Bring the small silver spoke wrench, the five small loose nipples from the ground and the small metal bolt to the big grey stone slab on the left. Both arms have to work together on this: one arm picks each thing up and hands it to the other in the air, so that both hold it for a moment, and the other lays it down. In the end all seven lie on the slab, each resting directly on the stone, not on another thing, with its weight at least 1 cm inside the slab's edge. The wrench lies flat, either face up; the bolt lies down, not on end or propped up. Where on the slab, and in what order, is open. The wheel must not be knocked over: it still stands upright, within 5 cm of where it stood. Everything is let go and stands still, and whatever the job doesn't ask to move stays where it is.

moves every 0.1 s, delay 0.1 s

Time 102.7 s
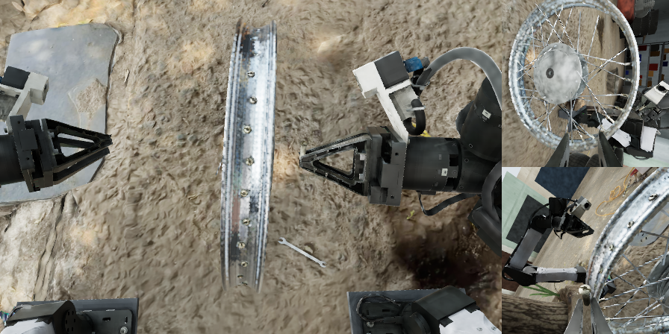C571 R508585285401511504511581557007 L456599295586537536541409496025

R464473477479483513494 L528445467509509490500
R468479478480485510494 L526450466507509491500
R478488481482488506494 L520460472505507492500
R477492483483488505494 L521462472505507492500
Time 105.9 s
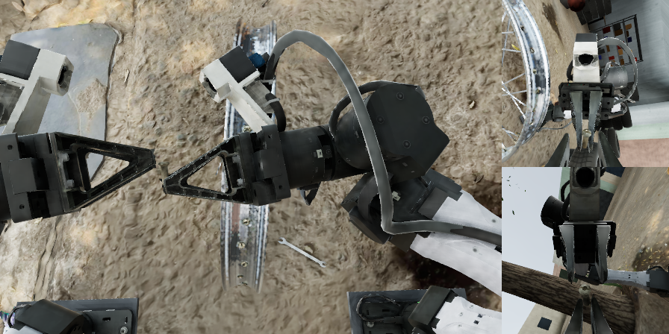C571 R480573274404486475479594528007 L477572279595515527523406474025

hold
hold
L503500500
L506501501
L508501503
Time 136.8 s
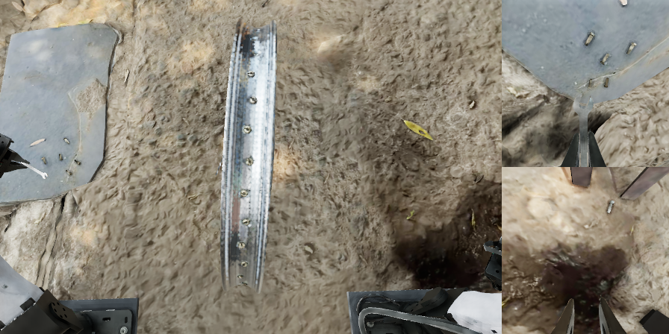C571 R631688252528585455432484428022 L353715328521597511542481589007

R517518453482516482500 L470538503497490508494
R512518452483514484500 L472540502497490508494
R509518453484512487500 L474540502497491508494
R503510461486509491500 L482531499497493505494
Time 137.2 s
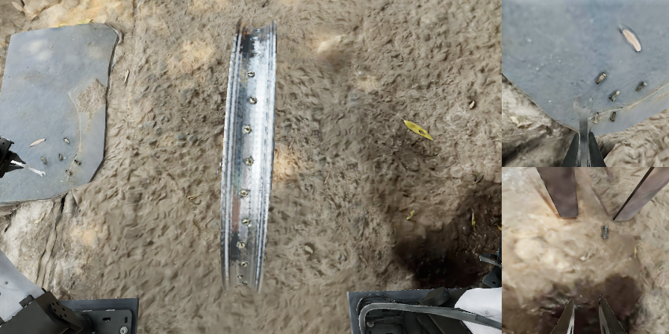C571 R637696242534575443422489438022 L345725331512599512536485592007

R499509466488507495500 L486528497498494504494
R499509471490505496500 L487525498499494504494
R497511472491504497500 L488525498499495504494
R494509473491503499500 L491525496499495502494
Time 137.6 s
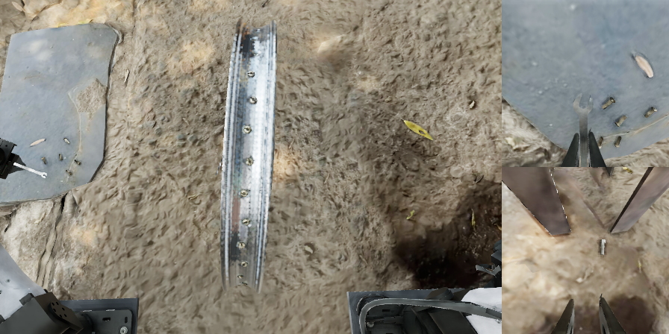C571 R639700238536571440419492442022 L342730332508599512533486593007

R493505477492503500500 L494521495499496501494
R493504480493502501500 L495519495499497501494
R494503482494502501500 L496517496
R493504481494502501500 L496517497
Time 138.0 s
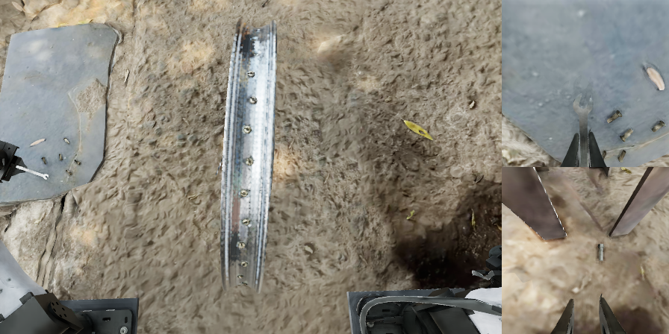C571 R640703236537570438419492442022 L340734332506599512531487594007

R493505481494502501500 L498518496
R492505481494502502500 L498519495
R492504482494502502500 L499518494
R492501484494502502500 L499514494
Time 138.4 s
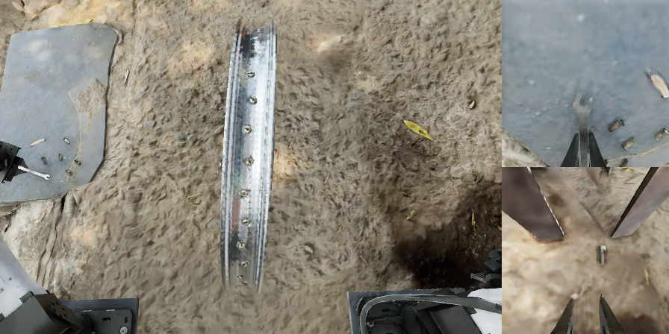C571 R640705234537569438419492442022 L340737332506599512531487594007

R491499485494502501500 L499511495
R492498486495502501500 L498509496
R492498486495503501500 L498509496
R491498487495503501500 L499510495
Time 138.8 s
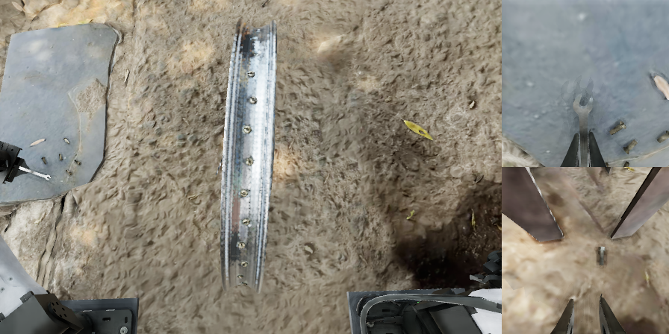C571 R640705233537569438419491442022 L340738332506599512531487594007

R492498488495503500500 L500510494
R492498489495502501500 L499506496
R495498492497502500500 L499502499
R498498496
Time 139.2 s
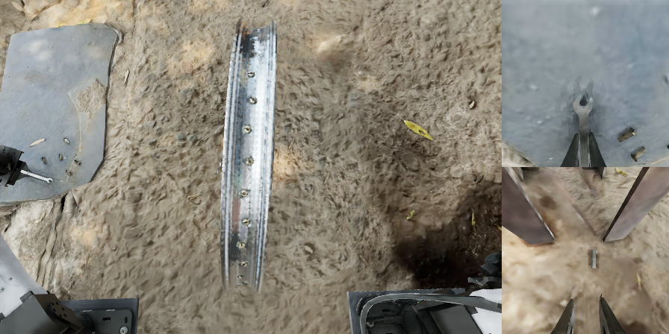C571 R639705231535567434418488444022 L340740330506599511530488595007

L499499502
hold
hold
hold
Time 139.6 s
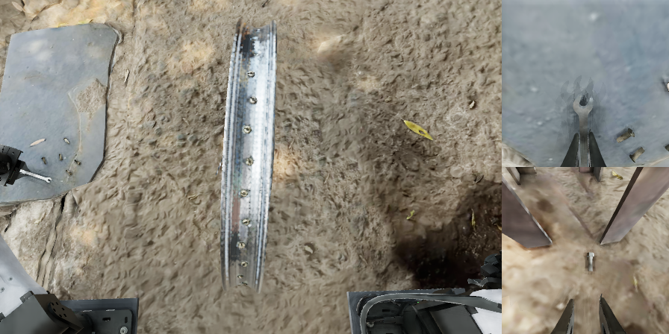C571 R638705230535566434418488444022 L339740331506599511530487595007

hold
hold
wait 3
R503502497500499500500
R505505493499498499500
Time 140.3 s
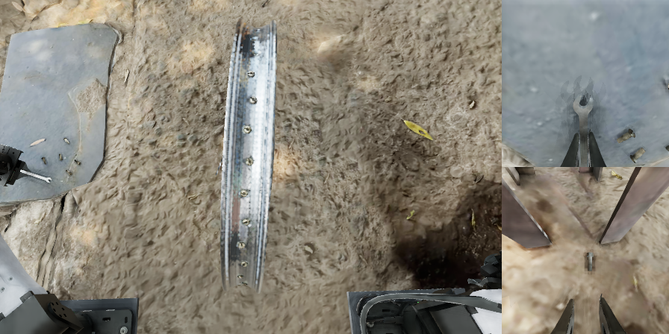C571 R639705230535566434417489445022 L339740331506599511530488595007

R506508485497496500500
R504510480494494503500
R500508481493493506500
R500507484493493507500
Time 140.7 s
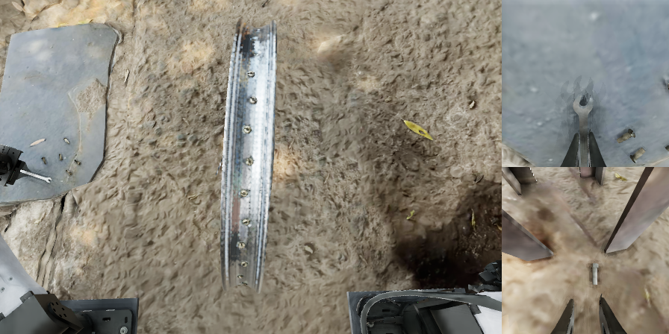C571 R641707225539564434417493444022 L339740331506599511530488595007

R501506487494494506500
R501507488495495505500
R500506490495495504500
R499505492496496504500
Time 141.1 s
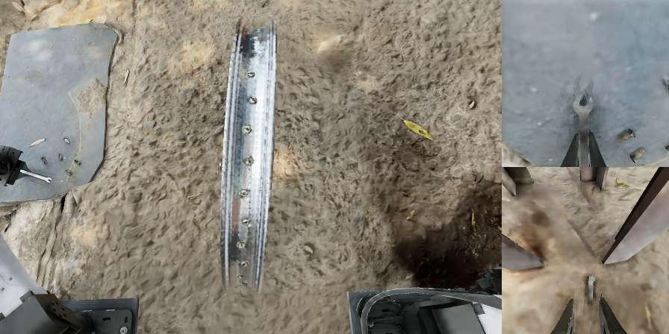C571 R642709221541562434420491441022 L339740331506599511530488595007

R499506493496497504500
R501506494497497503500
R502507494497498503500
R502505496498498503500
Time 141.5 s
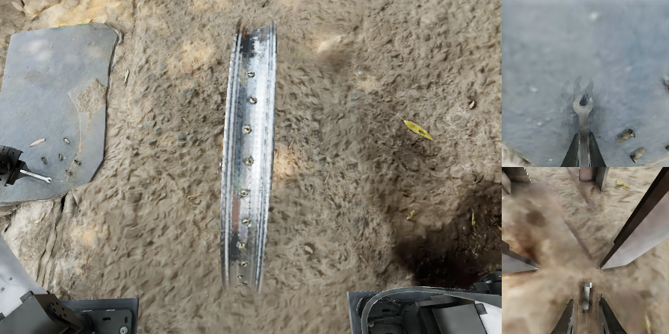C571 R642711219540562433420487441022 L339740331506599511530488595007

R503503498499498502500
R506501500
R505502501
R504502501
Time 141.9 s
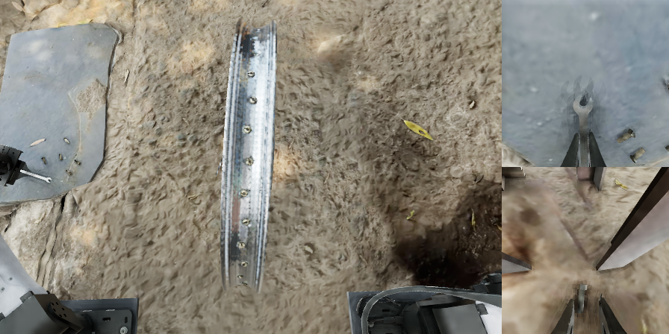C571 R642711219540562432421486441022 L339740331506599511530488595007

R504502501
R504502501
R504501501
R503501502
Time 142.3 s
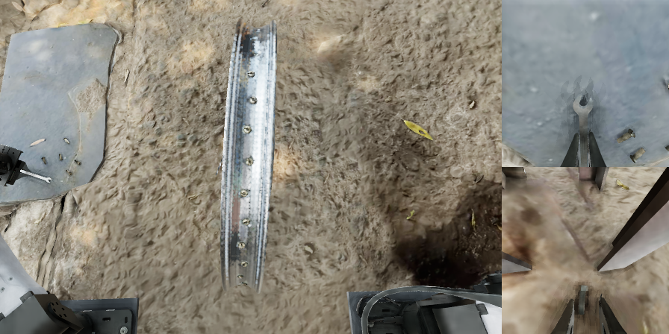C571 R642711219541561432421486440022 L339740331506599511530488595007

R502501501
hold
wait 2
R500504501 L501504499
R500506501 L501508499
